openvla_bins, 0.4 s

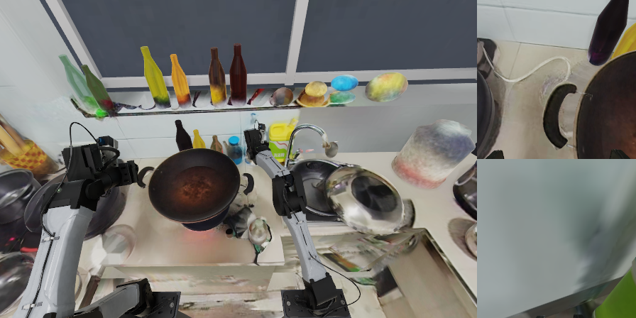R 120 -81 1045, 30 -27 91, 95 20 -25, 20. L -374 35 652, -11 -17 98, 99 -15 9, 70. Camera 812, -3 -69 -72

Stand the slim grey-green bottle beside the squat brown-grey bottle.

129 129 129 127 129 128 93 128 128 128 128 128 128 195
